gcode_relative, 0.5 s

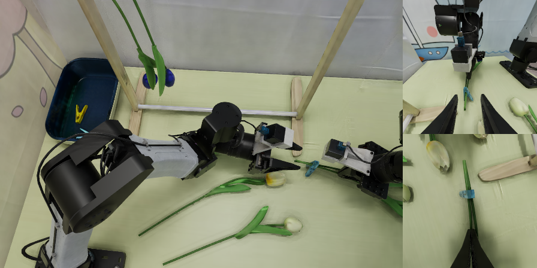R 249 -268 43, 9 39 -92, 96 -28 -3, 3. L 261 -146 100, -11 -98 -15, -99 11 -2, 41. Camera 60 -2 715, 36 9 -93, 10 -99 -6

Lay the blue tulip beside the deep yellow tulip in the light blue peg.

T1 G91 G1 X0.0 Y-0.2 Z-0.3 A0.0 B0.0 C0.1 S15.6
T2 G91 G1 X-0.1 Y0.2 Z-0.6 A0.0 B0.0 C0.0 S41.7
